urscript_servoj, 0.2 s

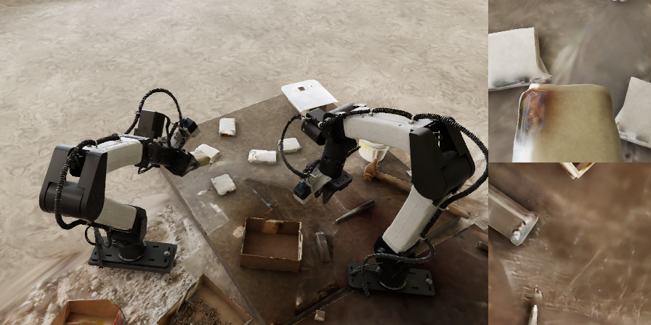R joints 41 84 61 -68 -7 -97, 166 -148 102, -9 9 -99, 67 74 1, 22. L joints -6 59 26 -14 23 23, 267 223 94, 58 -46 -68, -62 -78 0, 52. Camera -579 -34 919, 72 9 -69, 12 -99 0
servoj([0.7143, 1.4639, 1.0658, -1.1845, -0.1232, -1.6929]) # right
rq_move(194) # right
servoj([-0.1132, 1.0222, 0.4477, -0.2504, 0.4004, 0.3950]) # left
rq_move(115) # left

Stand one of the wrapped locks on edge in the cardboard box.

servoj([0.5088, 1.4907, 1.1505, -1.2290, -0.2732, -1.5296]) # right
rq_move(191) # right
servoj([-0.5609, 1.0202, 0.6818, -0.6307, -0.0710, -0.1175]) # left
rq_move(174) # left
